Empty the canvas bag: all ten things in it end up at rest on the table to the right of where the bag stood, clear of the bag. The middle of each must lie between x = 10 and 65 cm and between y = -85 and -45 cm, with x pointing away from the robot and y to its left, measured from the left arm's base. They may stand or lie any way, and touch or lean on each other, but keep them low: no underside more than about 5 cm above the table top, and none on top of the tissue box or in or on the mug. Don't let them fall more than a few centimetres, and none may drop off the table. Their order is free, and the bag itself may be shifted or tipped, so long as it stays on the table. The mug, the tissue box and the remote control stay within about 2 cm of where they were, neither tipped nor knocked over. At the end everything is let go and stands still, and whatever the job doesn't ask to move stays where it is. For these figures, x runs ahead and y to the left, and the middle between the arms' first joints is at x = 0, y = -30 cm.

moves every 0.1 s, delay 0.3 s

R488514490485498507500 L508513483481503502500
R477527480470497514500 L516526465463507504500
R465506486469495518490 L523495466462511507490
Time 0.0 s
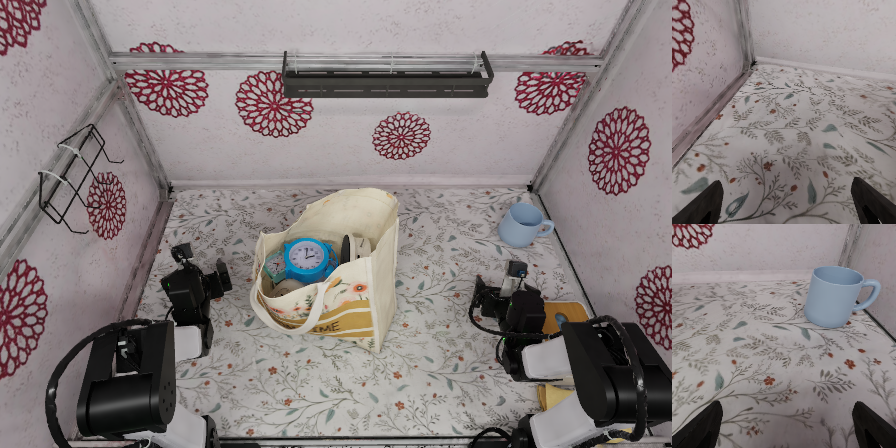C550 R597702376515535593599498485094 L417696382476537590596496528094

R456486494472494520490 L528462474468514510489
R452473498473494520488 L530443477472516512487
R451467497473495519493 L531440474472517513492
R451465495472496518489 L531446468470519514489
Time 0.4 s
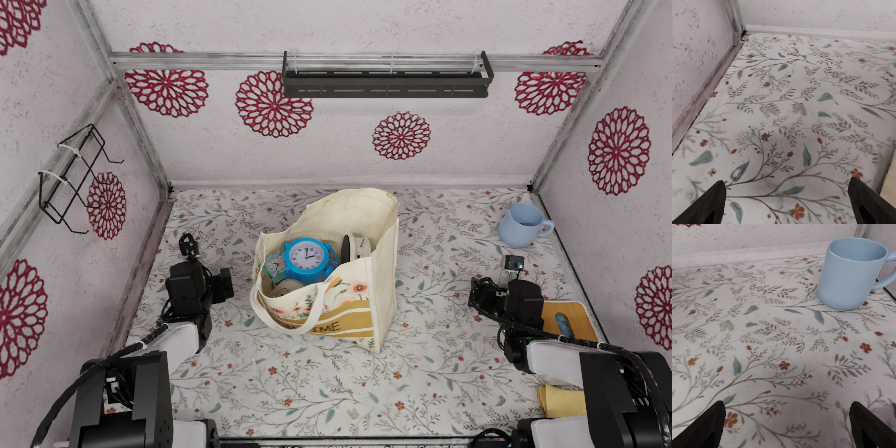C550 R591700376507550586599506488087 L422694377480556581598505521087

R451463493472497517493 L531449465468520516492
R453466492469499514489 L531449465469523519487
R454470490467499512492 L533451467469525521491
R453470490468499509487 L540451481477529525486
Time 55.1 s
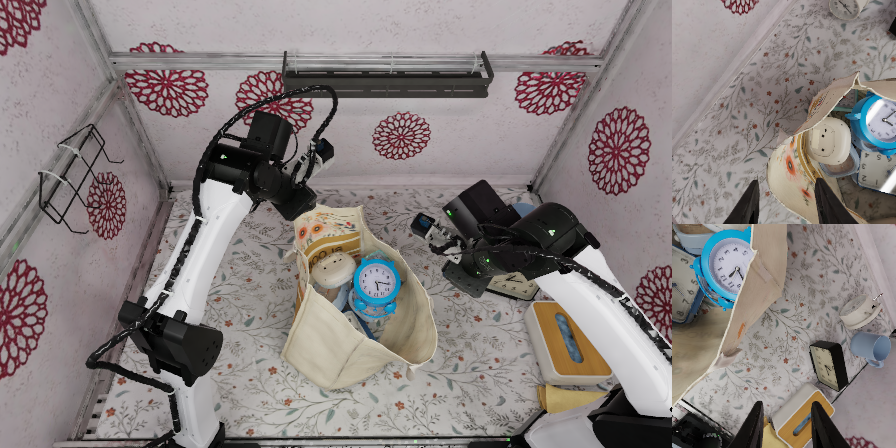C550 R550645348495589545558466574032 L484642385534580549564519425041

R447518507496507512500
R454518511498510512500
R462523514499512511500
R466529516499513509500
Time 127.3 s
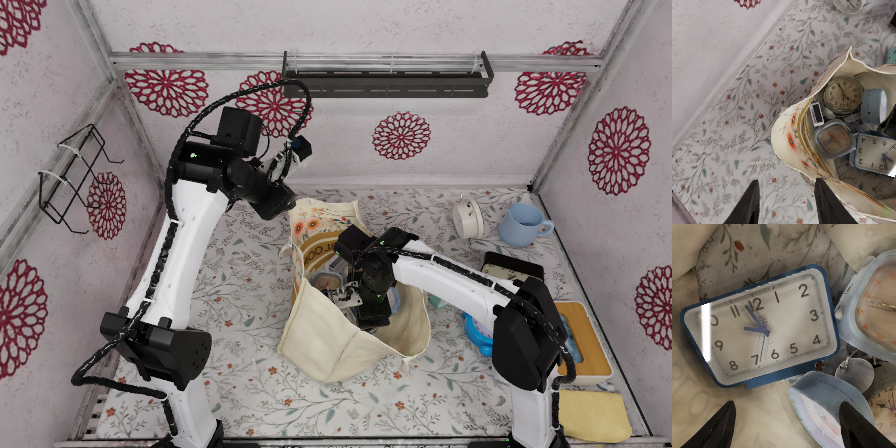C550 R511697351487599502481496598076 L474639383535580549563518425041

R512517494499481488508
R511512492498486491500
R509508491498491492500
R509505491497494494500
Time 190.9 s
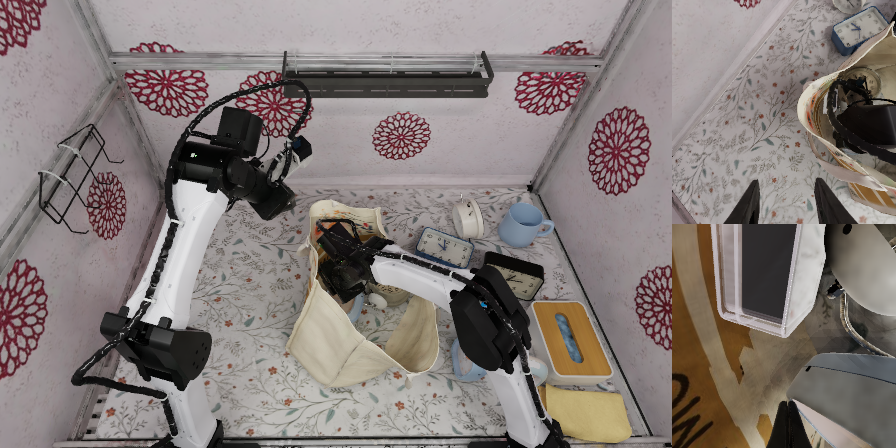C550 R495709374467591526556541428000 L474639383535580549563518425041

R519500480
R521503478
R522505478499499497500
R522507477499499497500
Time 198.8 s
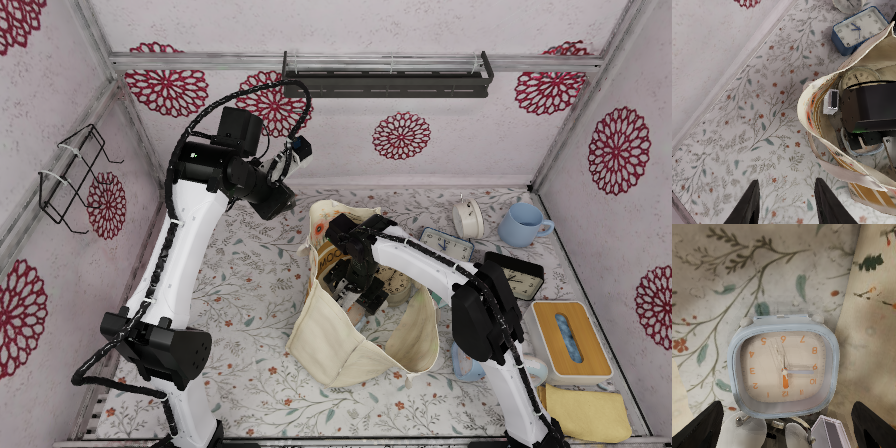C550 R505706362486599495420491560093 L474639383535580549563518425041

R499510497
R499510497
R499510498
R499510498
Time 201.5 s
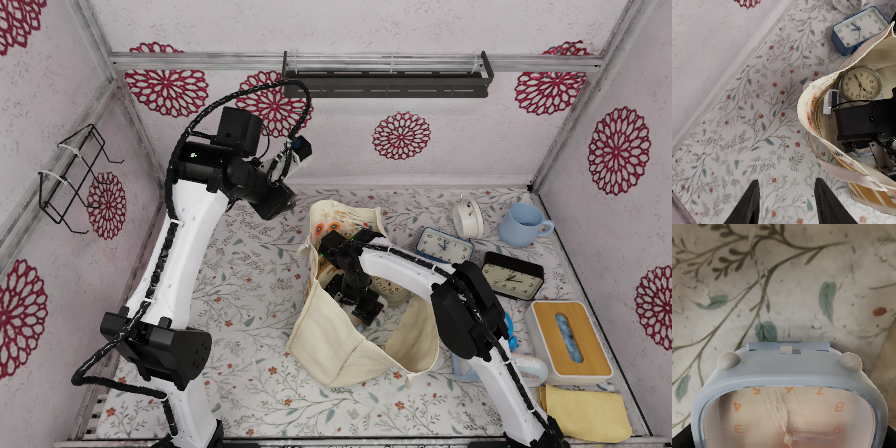C550 R505718359492599490419500558091 L474639383535580549563518425041

R498496500
R502495497500504500490
R505495494499508499490
R511493490499515498490
R515490488500520498490
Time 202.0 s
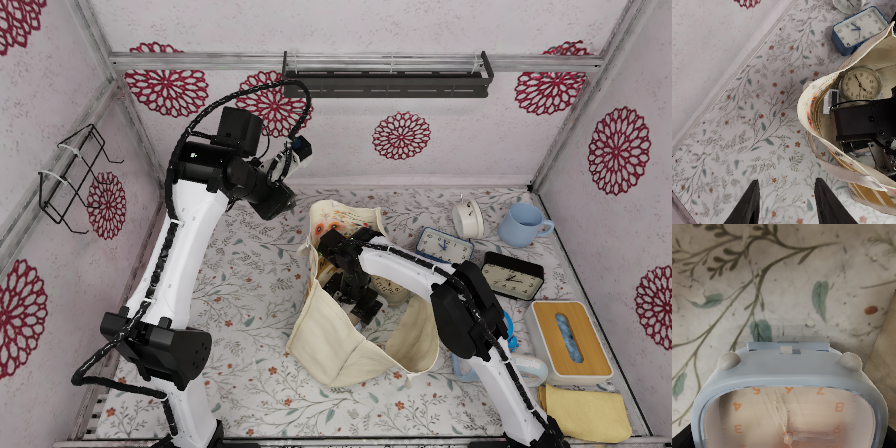C550 R504718360492599490419499558091 L474639383535580549563518425041

R516488488500520498490
R514487490501518498490
R507487497502512500490
R504488500503508501490
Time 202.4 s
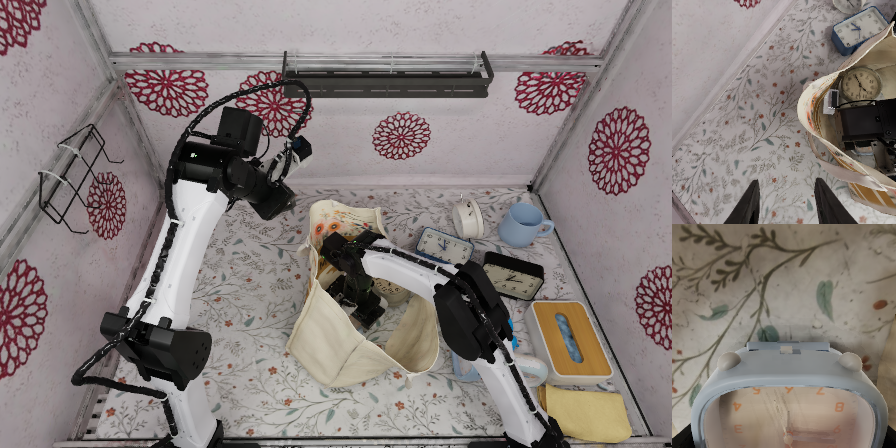C550 R507718357493599489427502568091 L474639383535580549563518425041

R502488502503504502490
R502488502503502502490
R501488502503501502490
R501488502504501502490
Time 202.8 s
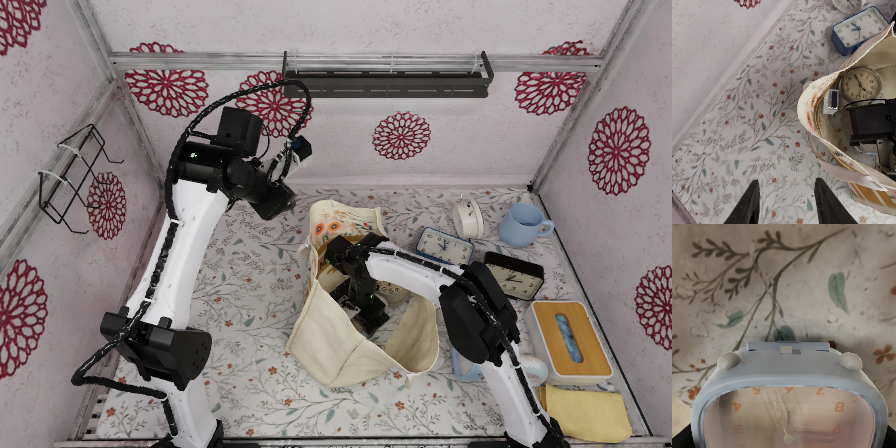C550 R509718355494599488436505576091 L474639383535580549563518425041

R501489502503501502490
R500491503503501502490
R499496503
hold
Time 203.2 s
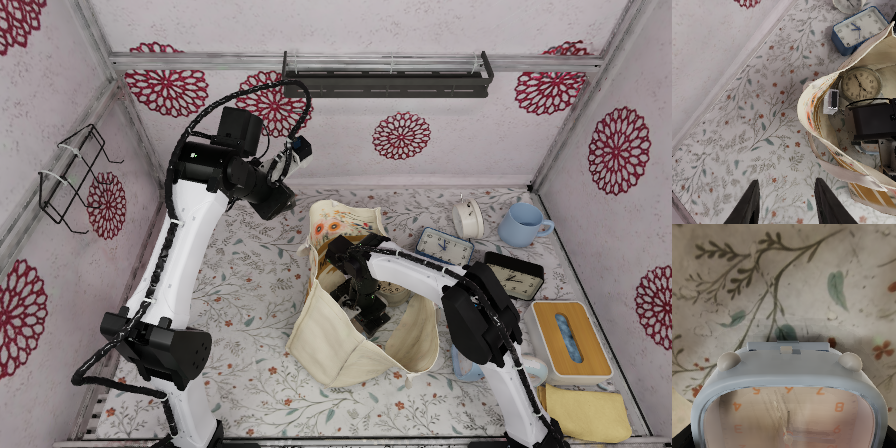C550 R509716355494599489436504577091 L474639383535580549563518425041

R501503500
R501502500
hold
hold
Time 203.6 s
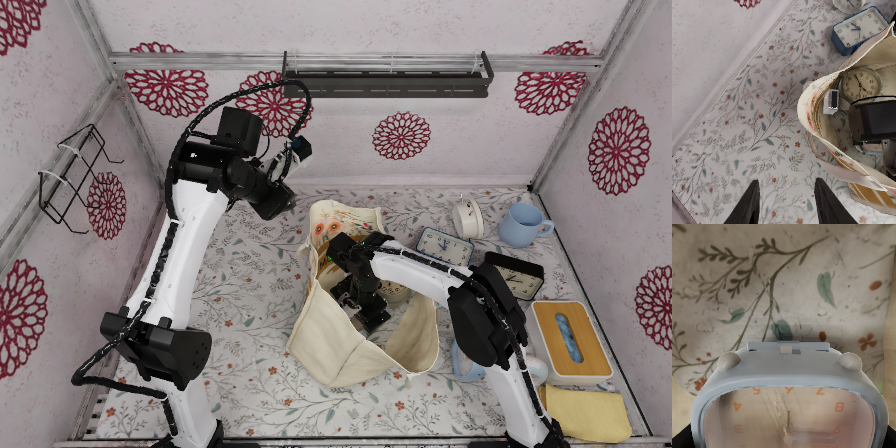C550 R509714356492599492437501577091 L474639383535580549563518425041

hold
R505496500502517499490
R511491500505535498490
R516486496506545498490
R518481495507548499490
R516480496508550501490
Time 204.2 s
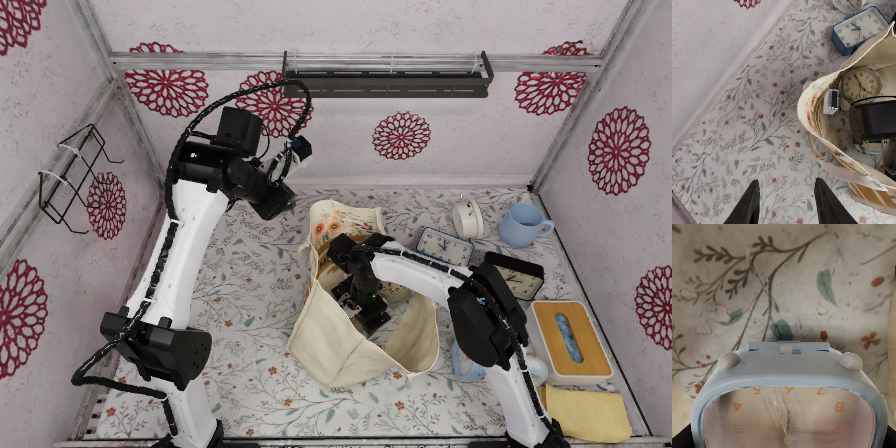C550 R510715355492599492442502582091 L474639383535580549563518425041

R514481494507552502490
R509481493506553506490
R506480492506554508490
R499479494504554513490
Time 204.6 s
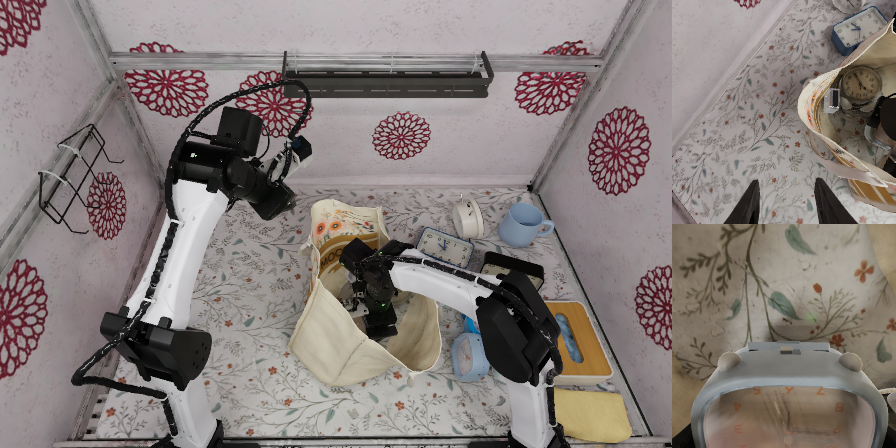C550 R518710352493600502485497599091 L474639383535580549563518425041

R491477497503553516490
R486478498499552517490
R483479497496550517490
R483467497495543515490
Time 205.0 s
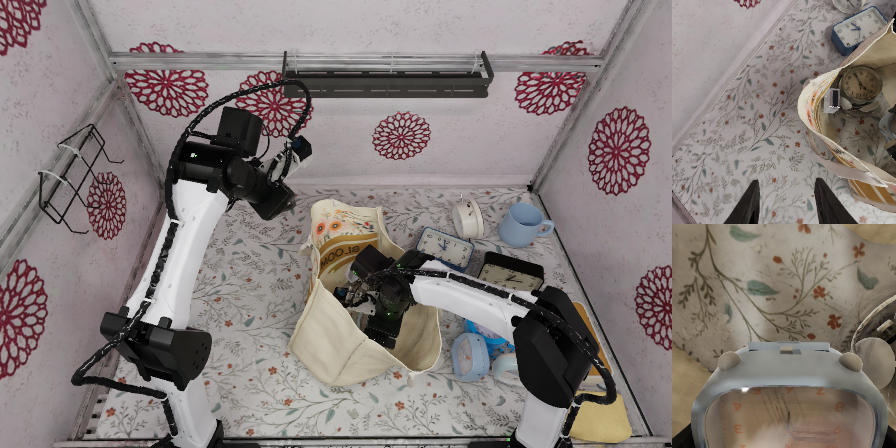C550 R522703348491599510536494593091 L474639383535580549563518425041

R482454497495537514490
R485437499497526511490
R489427501499518509490
R499428497499511504490
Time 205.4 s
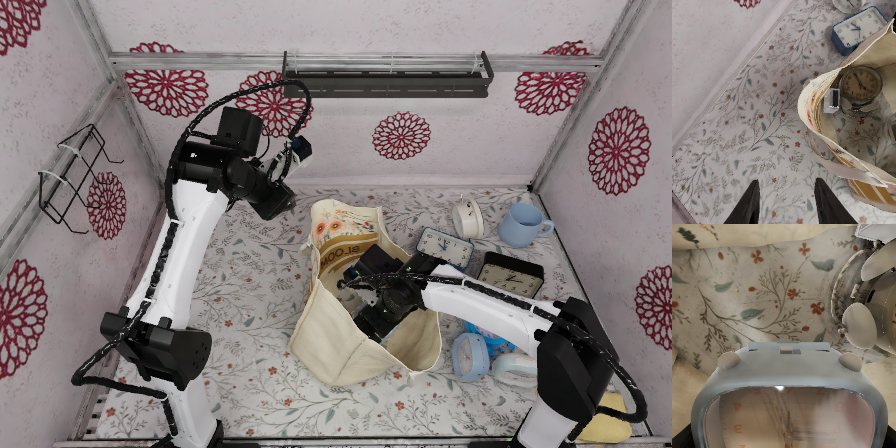C550 R520697346484598514574503567091 L474639383535580549563518425041

R507434492497506499490
R501429501503504504490
R491423513509503509490
R492416524518505517490
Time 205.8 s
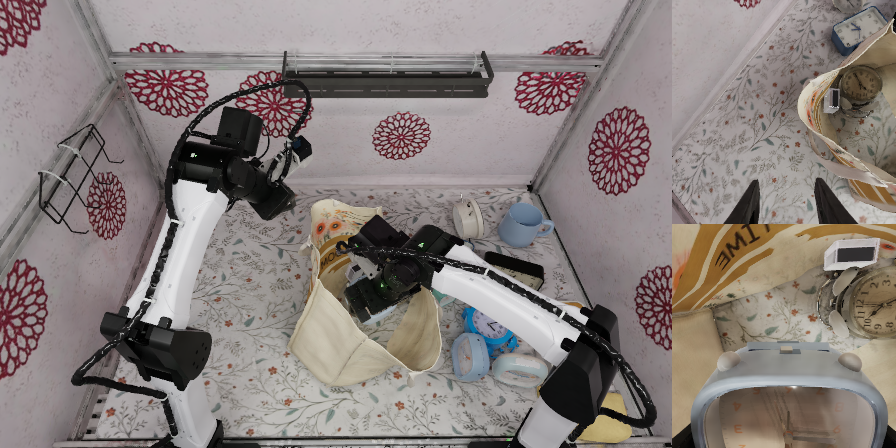C550 R516674348477596518585510552091 L474639383535580549563518425041

R497410529525507522490
R534436526523516517490
R565452524521524513490
R582472528517530507490
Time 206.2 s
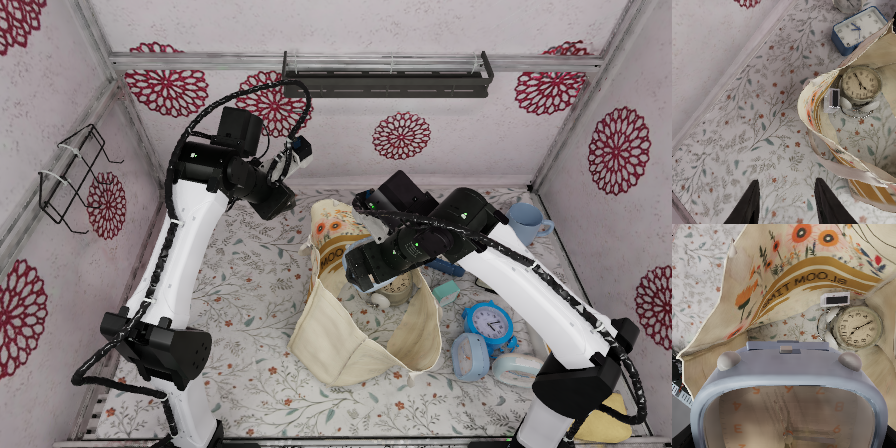C550 R514646350464588531584516552091 L474639383535580549563518425041

R581483535514532503490
R571501545509531499490
R568518551504530495490
R569527551501528494490
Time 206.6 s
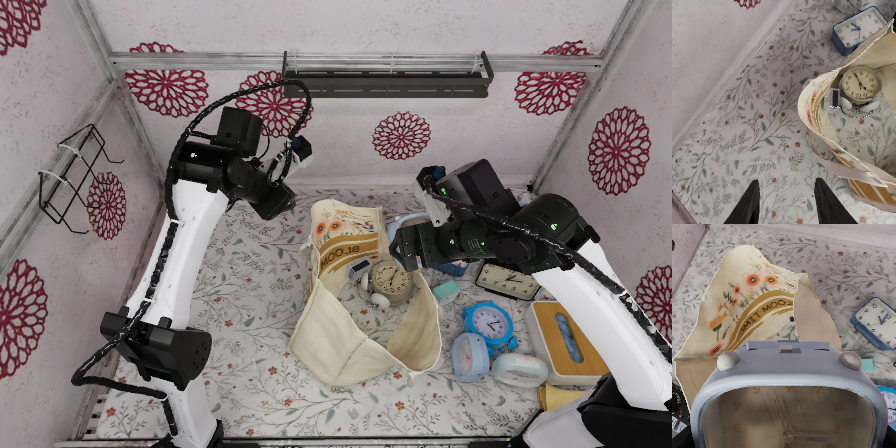C550 R536634353466578552592518534091 L474639383535580549563518425041

R570527549500527494490
R570528548500525494490
R569531549498523493490
R569538549496522493490
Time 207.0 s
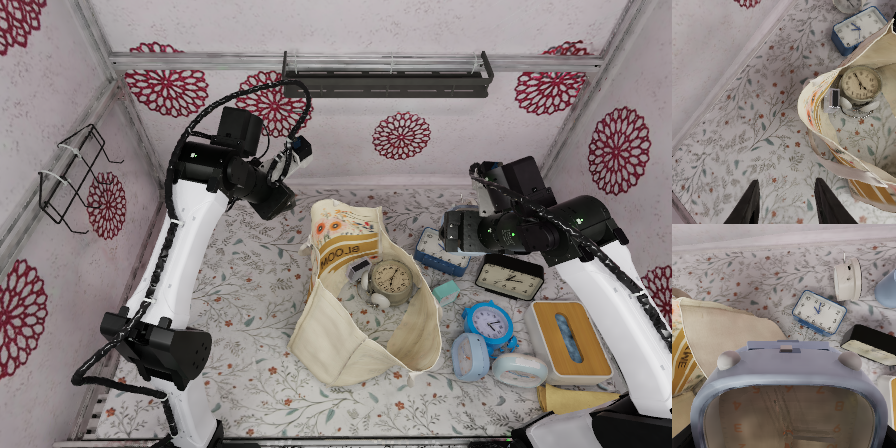C550 R561641364489581557599512501091 L474639383535580549563518425041

R570541550494520493490
R570543548494518493490
R571544548494516494490
R569546547494514494490
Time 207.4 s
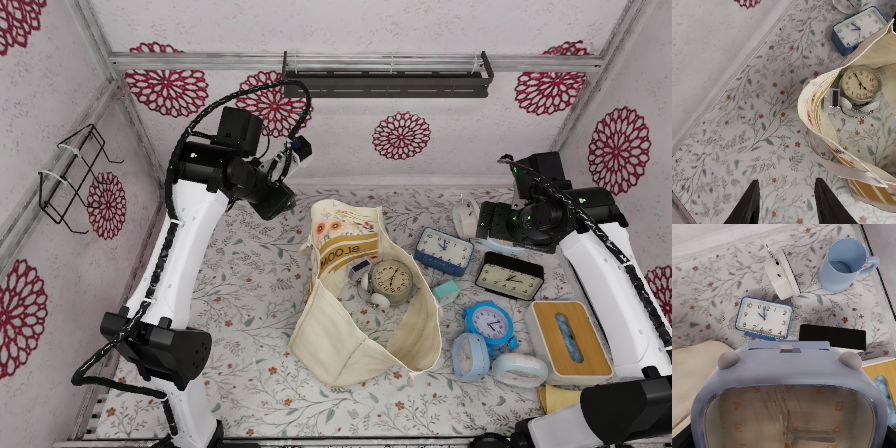C550 R585653374509586550596506473091 L474639383535580549563518425041

R569546548495513494490
R566548549497511495490
R564551548498509495490
R558558543498507495490
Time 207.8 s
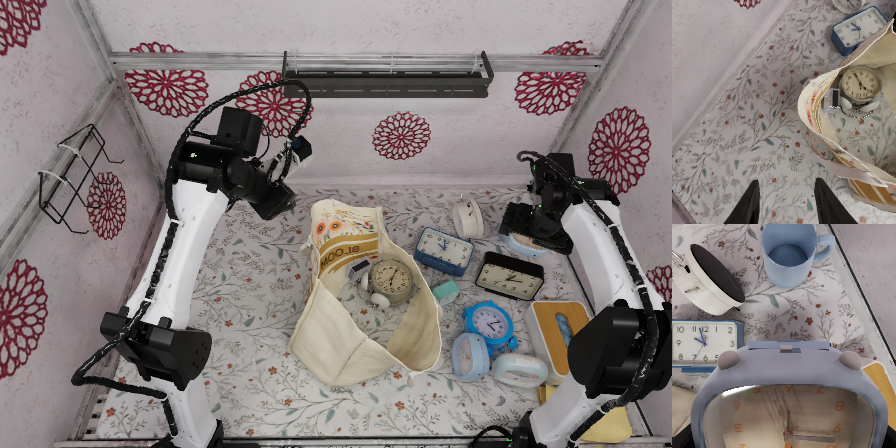C550 R607671384520592533589498454091 L474639383535580549563518425041

R553565539498506496490
R539565526496504497490
R528562515495502498490
R518544511498500497490
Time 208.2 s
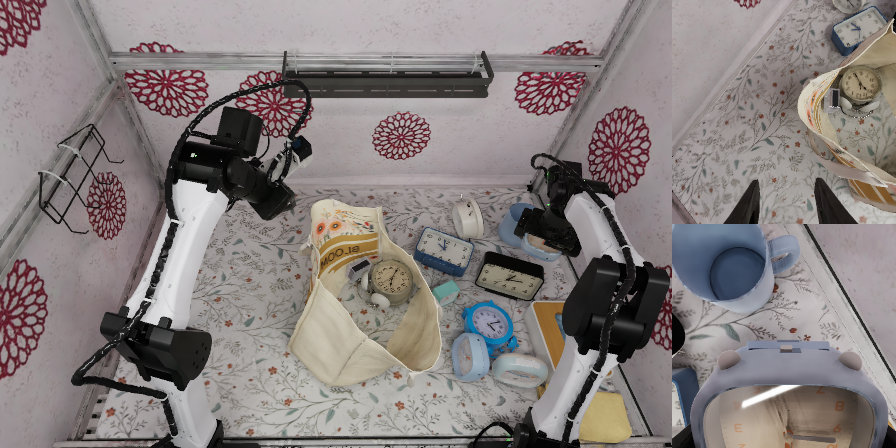C550 R625691393523595522582493444091 L474639383535580549563518425041

R512532509500499496490
R509524508501499496490
R509520508501499496490
R509517507500500497490
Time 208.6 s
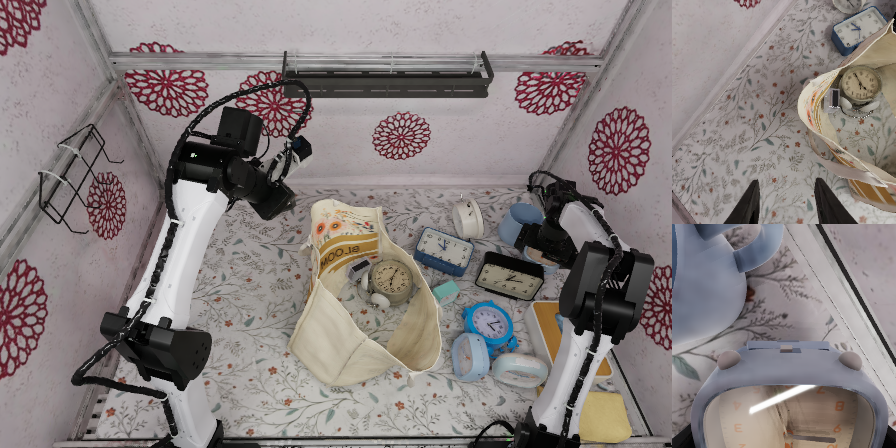C550 R631708396523596515581490442091 L474639383535580549563518425041

R508515506500500497490
R508514505499500497490
R508513505499500497490
R508512504499500497490
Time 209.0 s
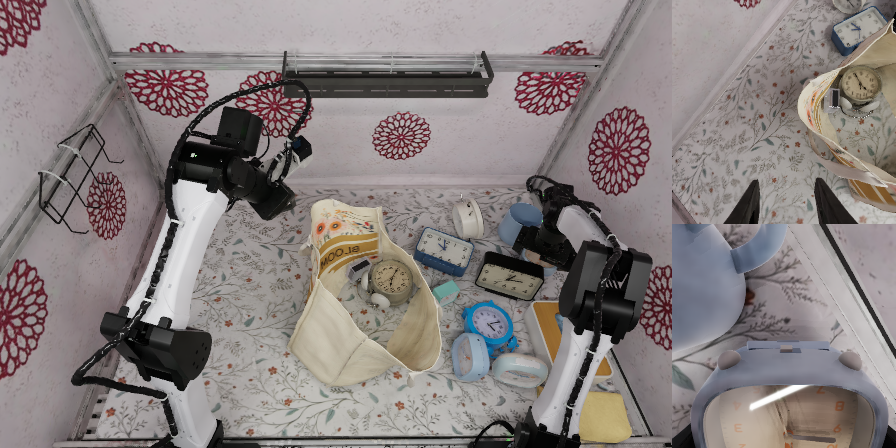C550 R632711397523596516581490442091 L474639383535580549563518425041

R507512504499499497490
R506510504
R505505503
R504500502
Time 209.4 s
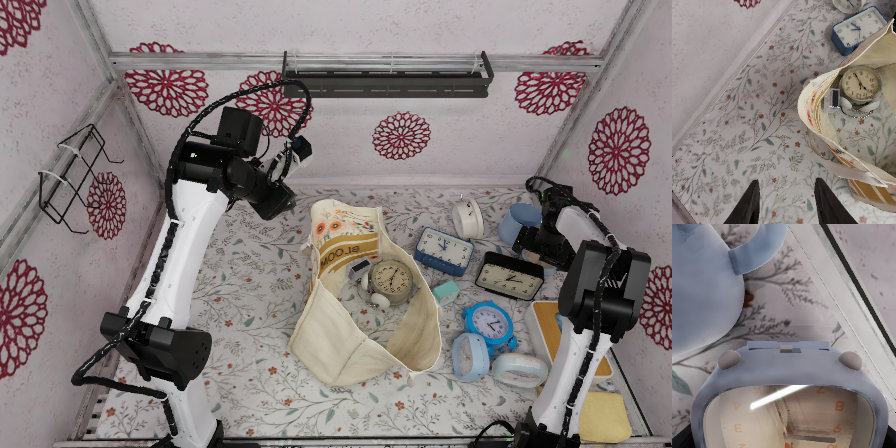C550 R632712397524596516581489442091 L474639383535580549563518425041

R503498501
R501498501
hold
hold
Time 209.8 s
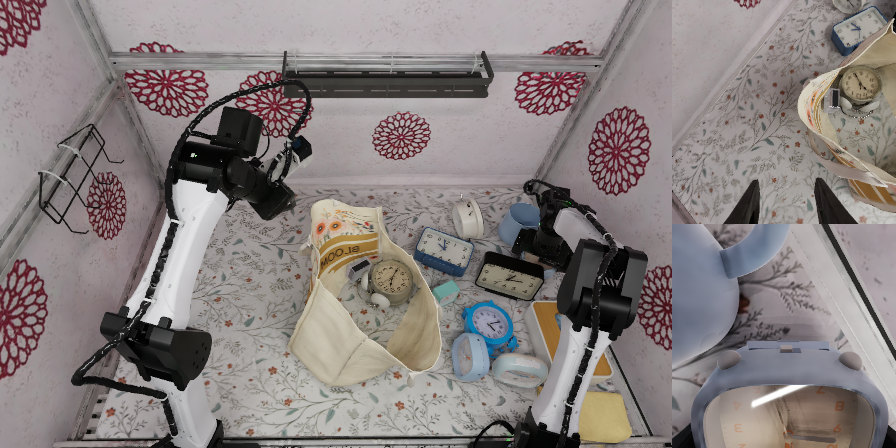C550 R633714398526595516581488443091 L474639383535580549563518425041

hold
R499499500500500500514
hold
hold
hold
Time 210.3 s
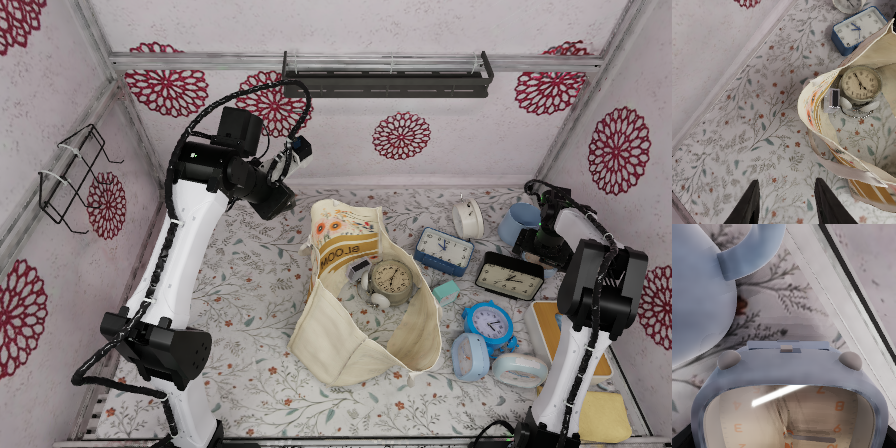C550 R634714398526595516581487443091 L474639383535580549563518425041

hold
hold
R498495500
R498491499
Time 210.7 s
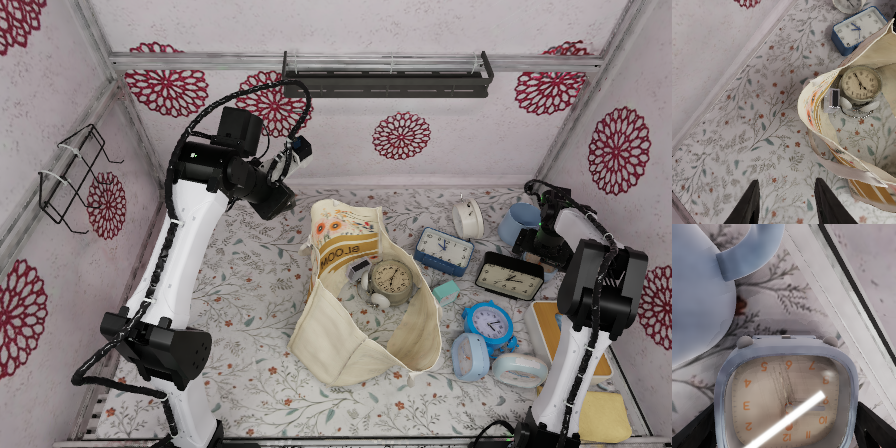C550 R634714398526595516581487442093 L474639383535580549563518425041

R497485498
R496480496
R488465491501500501500
R481450487503499500500
R462438472505496500500
R445434461506492500500
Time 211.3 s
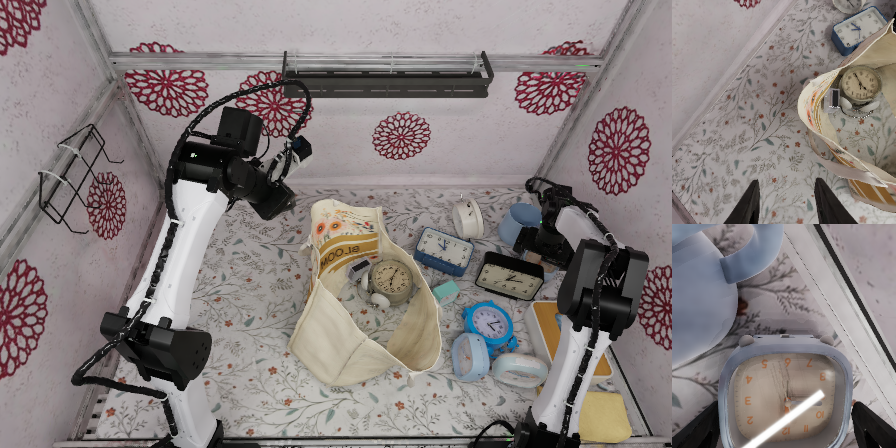C550 R634712397526595515581487443093 L474639383535580549563518425041

R433440449504489501500
R432448448503487501500
R435455449503487502494
R437459447502486502494
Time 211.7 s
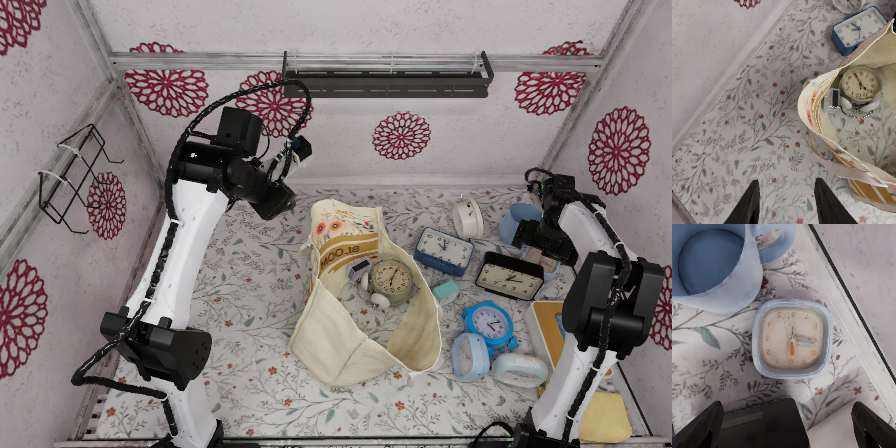C550 R623695390526594522584489447093 L474639383535580549563518425041

R438459448502485502493
R438459448502483503500
R439460449502482503492
R440461449501481503493
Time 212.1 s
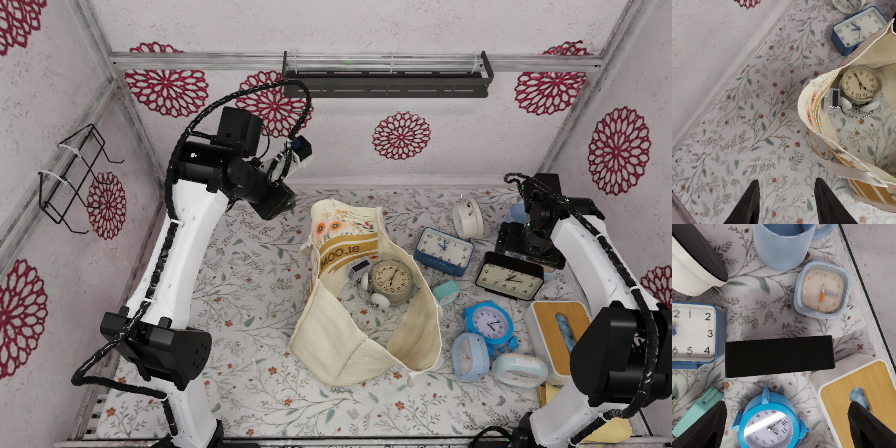C550 R602677377522592532592491461087 L474639383535580549563518425041

R439460451501480504487
R439456454502479505490
R439456455502478506480
R438458456502478506485
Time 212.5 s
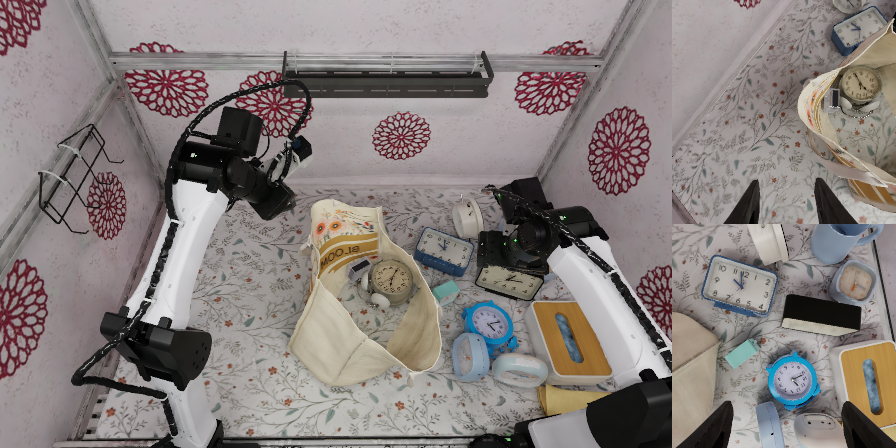C550 R581662364513590542598494483076 L474639383535580549563518425041

R432463461501477506475
R426468467501477505482
R420491480498479502480
R416513490496481498489
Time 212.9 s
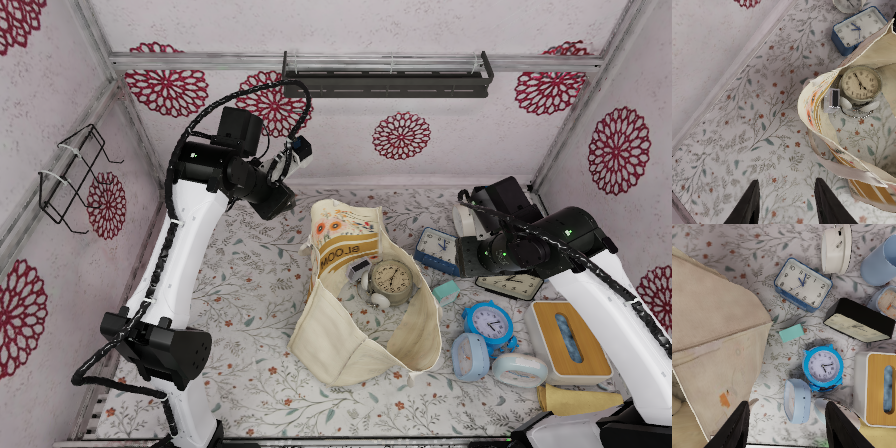C550 R559646353496587549599499510050 L474639383535580549563518425041

R426542502495485492494
R435558513496488489500
R455568520499490488500
R467575523502489487500
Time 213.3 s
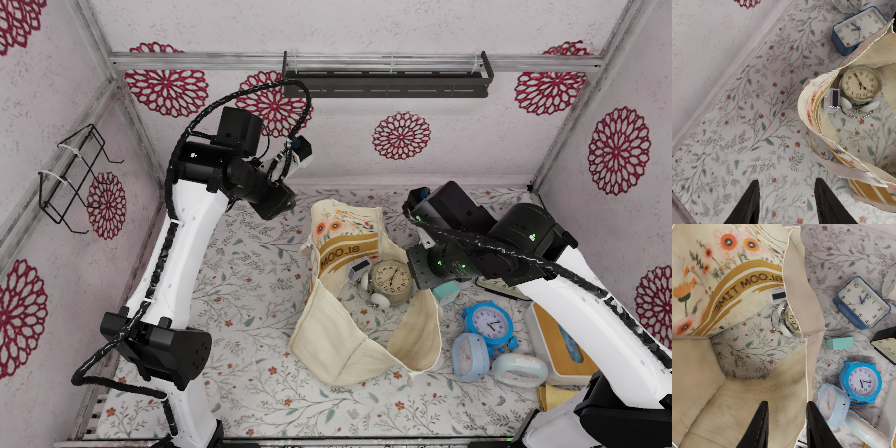C550 R531642346481587546593500537027 L474639383535580549563518425041

R485577523504484485500
R493575524506479484500
R506572521506471480506
R514570520505464476506
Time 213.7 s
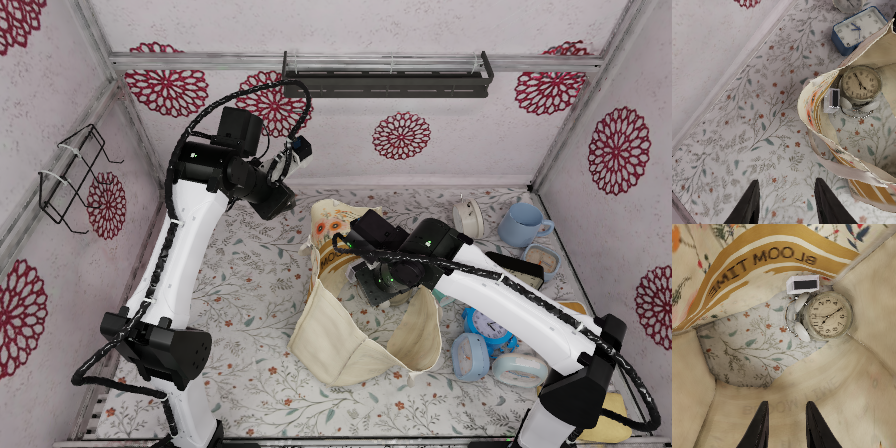C550 R518666351491592539587488548026 L474639383535580549563518425041

R515556519505458474508
R511543518505454473505
R505529516505451474507
R503522513504449473505
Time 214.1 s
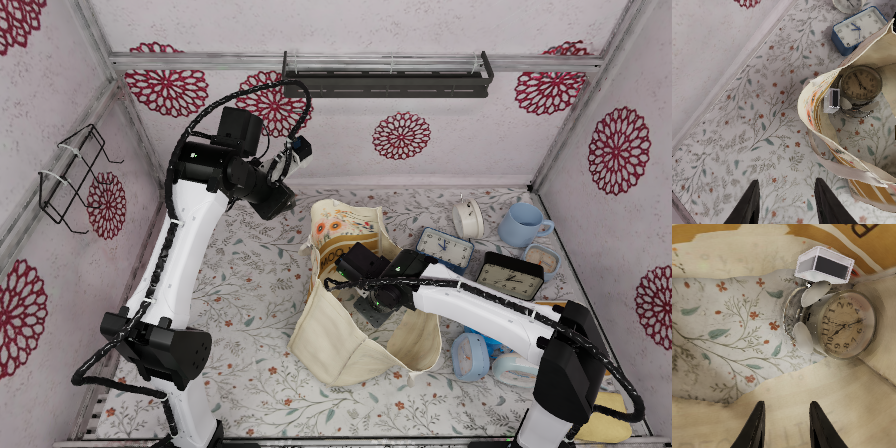C550 R521690354501593538566470569033 L474639383535580549563518425041

R504518511503448471507
R505516510502448469505
R505515508501448468507
R505514507501448467505
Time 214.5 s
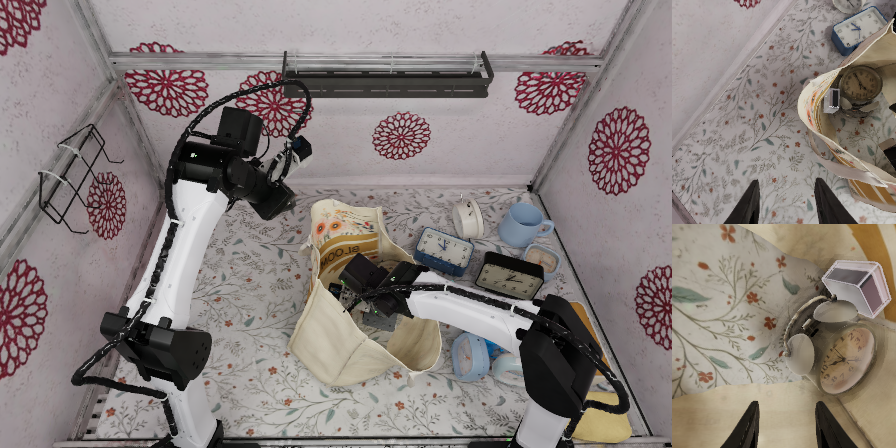C550 R522699358505590543518457588041 L474639383535580549563518425041

R505512506500448466507
R505512504500449466505
R504510503499453468507
R504510501499457469505
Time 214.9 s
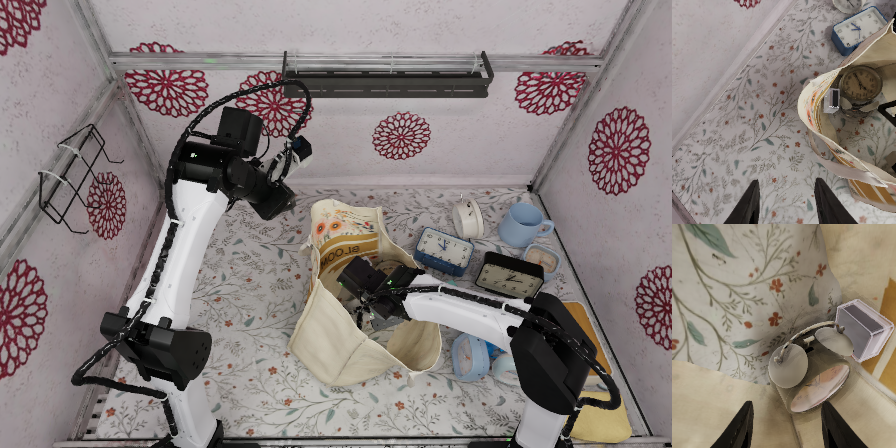C550 R522701361507587549462457582050 L474639383535580549563518425041

R503510499498467475505
R503511498498475480500
R504511496498484487500
R504510496498491491500
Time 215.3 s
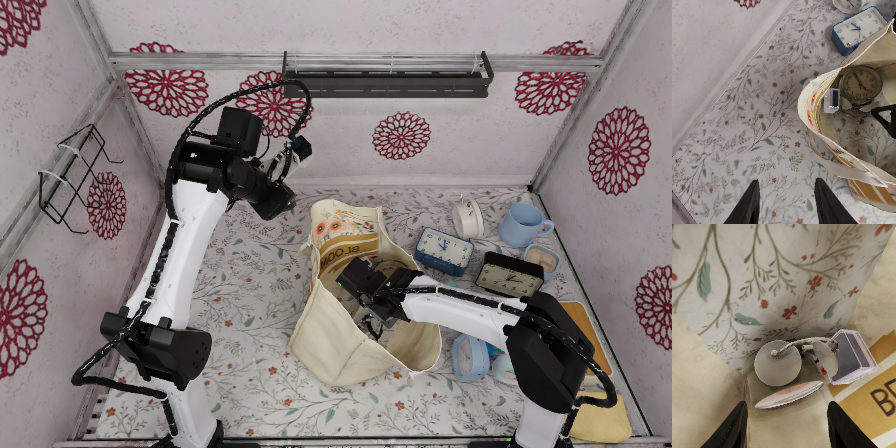C550 R522702363508584554422472555058 L474639383535580549563518425041

R504509495498495494500
R505509494498497495500
R504510494498498496500
R504510493497498496500
